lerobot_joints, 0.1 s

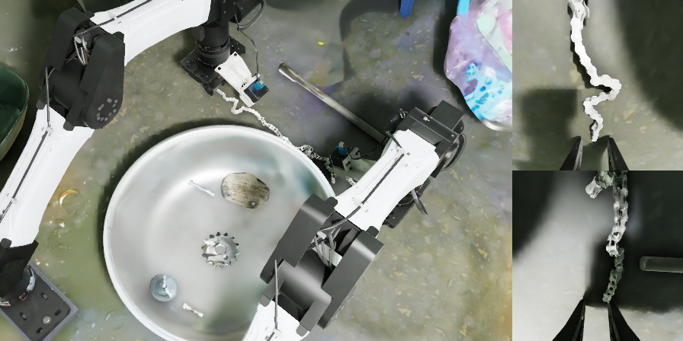R joints 2 147 128 -73 0 -89, 486 -170 17, -3 1 -100, 100 1 -3, 27. L joints 3 146 128 -72 -1 93, 487 217 18, -1 2 -100, -100 0 1, 28. Camera 69 -255 911, 33 30 -89, 66 -75 0
{"right_j1.pos": 2.1, "right_j2.pos": 146.5, "right_j3.pos": 128.0, "right_j4.pos": -72.9, "right_j5.pos": -0.4, "right_j6.pos": -88.8, "right_grip.pos": 29, "left_j1.pos": 2.7, "left_j2.pos": 146.1, "left_j3.pos": 127.6, "left_j4.pos": -72.2, "left_j5.pos": -1.0, "left_j6.pos": 92.6, "left_grip.pos": 30}

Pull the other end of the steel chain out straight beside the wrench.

{"right_j1.pos": 2.2, "right_j2.pos": 146.0, "right_j3.pos": 128.2, "right_j4.pos": -73.1, "right_j5.pos": 0.1, "right_j6.pos": -88.3, "right_grip.pos": 30, "left_j1.pos": 2.4, "left_j2.pos": 146.3, "left_j3.pos": 128.2, "left_j4.pos": -72.9, "left_j5.pos": -0.1, "left_j6.pos": 92.0, "left_grip.pos": 30}
